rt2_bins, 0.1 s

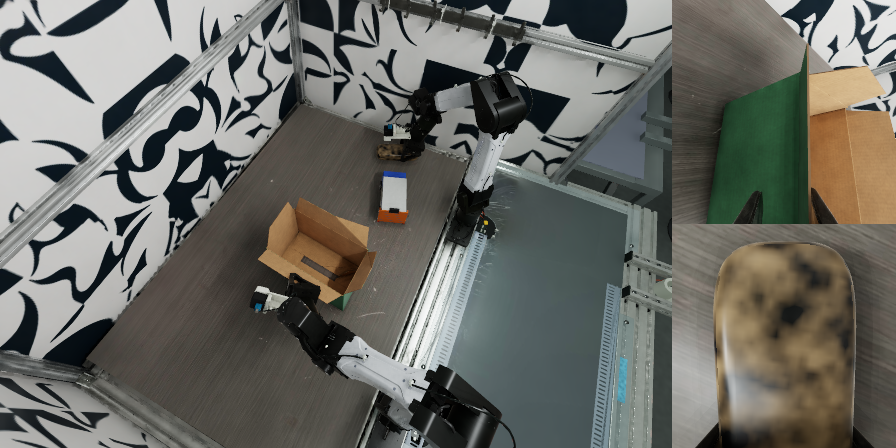R 278 -473 19, 30 13 -95, 40 -92 0, 62. L 350 168 153, 68 -59 -44, -4 -63 78, 29. Camera 127 384 944, 22 -45 -87, -90 -44 0

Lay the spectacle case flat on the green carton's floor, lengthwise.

0 128 132 139 127 131 123 124 127 134 133 128 128 129 172
